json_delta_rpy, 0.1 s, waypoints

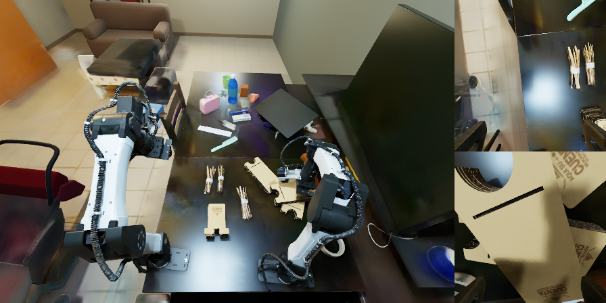R 313 -300 97, -3 -1 -100, 99 -13 -3, 93. L 273 274 297, 44 -1 -90, 0 -100 2, 94. Camera -111 -1 798, 64 4 -77, 10 -99 3

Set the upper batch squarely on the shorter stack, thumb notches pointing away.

{"right": {"position": {"x": -0.3, "y": 9.0, "z": 12.1}, "rotation": {"roll": 0.1, "pitch": -0.7, "yaw": 14.3}, "grip": 1.00}, "left": {"position": {"x": -0.1, "y": -0.1, "z": 0.0}}}
